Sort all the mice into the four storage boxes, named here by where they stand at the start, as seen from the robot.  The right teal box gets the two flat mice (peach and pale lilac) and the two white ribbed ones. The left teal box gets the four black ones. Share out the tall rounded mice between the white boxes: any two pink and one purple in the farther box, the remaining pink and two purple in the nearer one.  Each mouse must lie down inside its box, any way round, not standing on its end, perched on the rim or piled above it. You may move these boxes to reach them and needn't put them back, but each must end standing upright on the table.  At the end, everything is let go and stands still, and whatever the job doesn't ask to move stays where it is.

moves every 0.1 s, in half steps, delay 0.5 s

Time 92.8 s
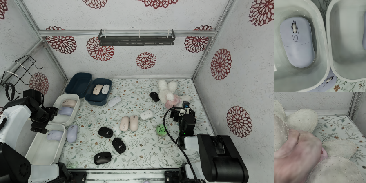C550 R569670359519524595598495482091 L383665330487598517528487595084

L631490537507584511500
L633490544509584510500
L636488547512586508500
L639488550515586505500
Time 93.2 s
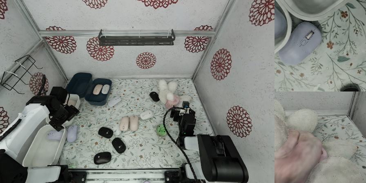C550 R569670359519524595598495482091 L408664332493598518569491572084

L642486549516588503500
L644486548515590501500
L649486547515592501500
L652488544513592498500
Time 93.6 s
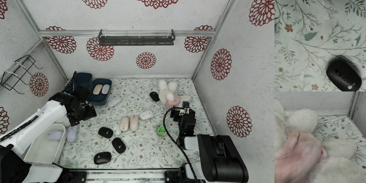C550 R569670359519524595598495482091 L430665336499598521594494533084

L655488541513594498500
L656488539512596496500
L655488537512596496500
L654496532510596495500
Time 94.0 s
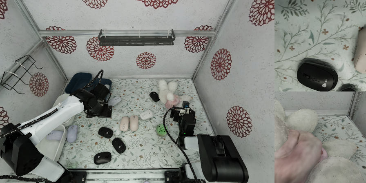C550 R569670359519524595598495482091 L452664343507597524599496487084

L651504527508596494500
L633526519506586496500
L616544513503576497500
L576556501500554500500
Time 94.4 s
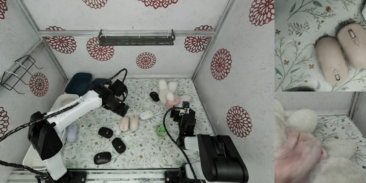C550 R569670359519524595598495482091 L477664351519595523583497444084

L552556497500536500500
L526534492499520497500
L520512496500512494500
L518506498500508494500
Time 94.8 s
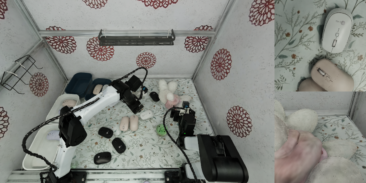C550 R569670359519524595598495482091 L499667358530594517552499415084

L516504497499506496500
L514504496499504496500
L514504496499504496500
L514504496
